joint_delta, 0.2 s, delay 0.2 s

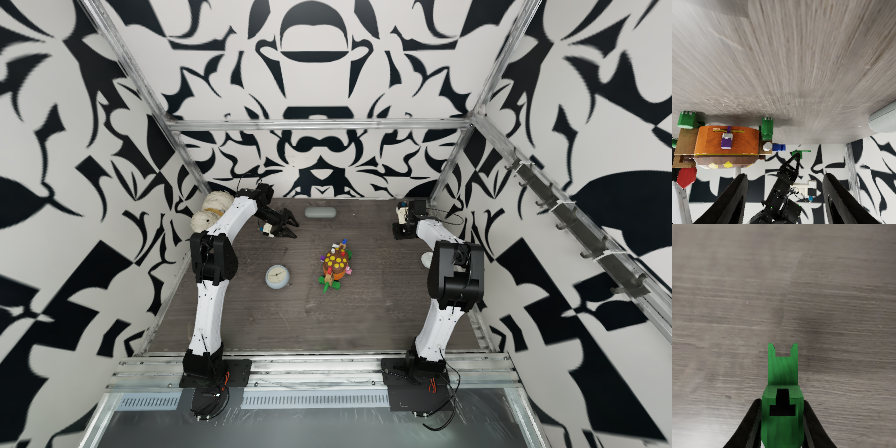R joints -6 114 82 -27 -6 -9, 488 -338 68, 51 5 -86, 9 -100 -1, 26. L joints -10 142 133 -72 44 -98, 475 103 104, -4 -70 -72, 100 -7 2, 53. Camera -54 -57 801, 63 -1 -78, -1 -100 1

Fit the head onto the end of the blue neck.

R548537573454436421474 L503500501498500502501
